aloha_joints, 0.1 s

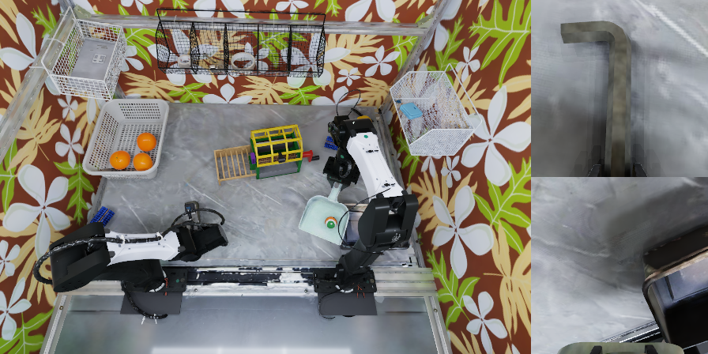R joints 7 96 90 -92 2 33, 262 -274 173, -14 -5 -99, -42 -90 10, 24. L joints -64 71 21 -28 -39 -72, 174 187 20, 64 13 -76, 18 -98 -1, 16. Camera -161 -26 981, 49 -2 -87, 0 -100 2
[-1.120, 1.243, 0.366, -0.487, -0.685, -1.259, 0.18, 0.129, 1.684, 1.575, -1.607, 0.037, 0.578, 0.26]

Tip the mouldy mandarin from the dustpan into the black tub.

[-1.116, 1.233, 0.341, -0.462, -0.672, -1.246, 0.00, 0.091, 1.678, 1.639, -1.628, 0.137, 0.278, 0.00]
